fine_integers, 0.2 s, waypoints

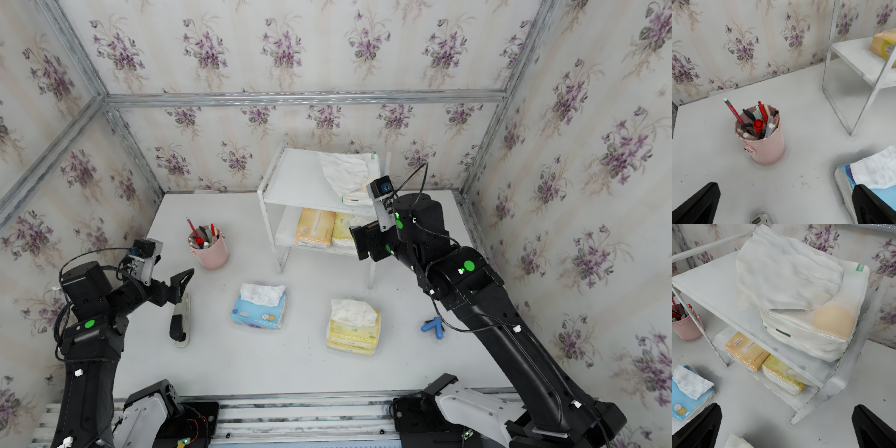R 293 -151 364, 82 33 -47, 40 -91 7, 93. L 284 312 223, 86 -33 -38, -39 -92 -8, 93. Camera -133 -61 870, 64 -2 -77, -2 -100 1
29347,-15096,36415,-25003,-5759,-15255,9271,28427,31174,22303,24230,-5643,16499,9288

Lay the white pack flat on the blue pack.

31488,-15631,37830,-25965,-4520,-15689,9340,29284,32037,24215,23641,-8930,18172,9326
